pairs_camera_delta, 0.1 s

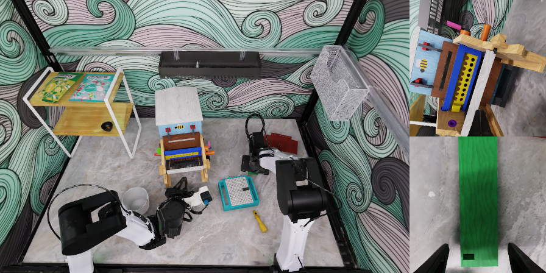R 212 135 1016, 8 28 96, 98 13 -12, 68. L -75 158 849, 15 -70 69, 30 70 65, 0. Camera 885, 0 -65 -76

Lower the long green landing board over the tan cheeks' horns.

R: position x=+2 y=-2 z=+8 rotation rx=+0.6 ry=-0.1 rz=+0.1 grip=+1 | L: position x=+0 y=+0 z=+0
